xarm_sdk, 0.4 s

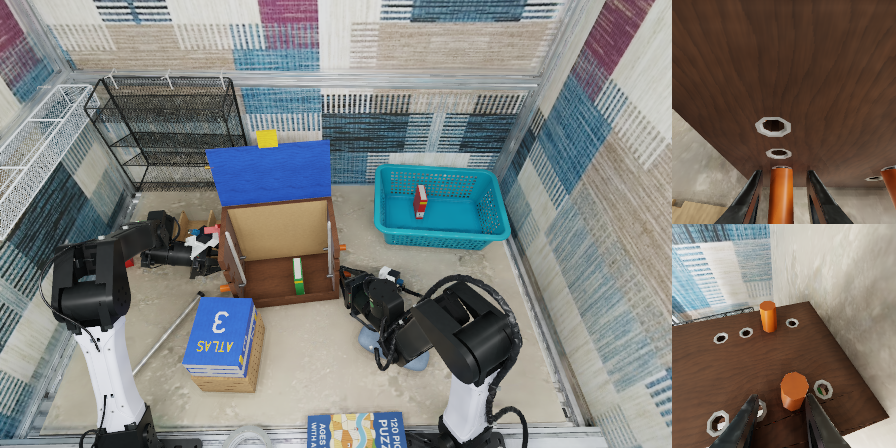R 369 -90 77, 83 50 -26, -29 -2 -96, 35. L 429 199 69, 12 -91 -39, -99 -10 -6, 33. Camera -115 -61 876, 63 -1 -78, -2 -100 0
right.set_servo_cartesian([369.3, -89.7, 76.8, -105.3, 7.6, -61.1])
right.set_gripper_position(327)
left.set_servo_cartesian([428.8, 199.3, 68.8, -171.0, -66.6, -92.4])
left.set_gripper_position(306)

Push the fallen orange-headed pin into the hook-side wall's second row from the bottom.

right.set_servo_cartesian([360.2, -104.8, 68.5, -107.6, 5.4, -63.5])
right.set_gripper_position(337)
left.set_servo_cartesian([428.4, 209.3, 72.3, -168.8, -67.7, -94.4])
left.set_gripper_position(316)
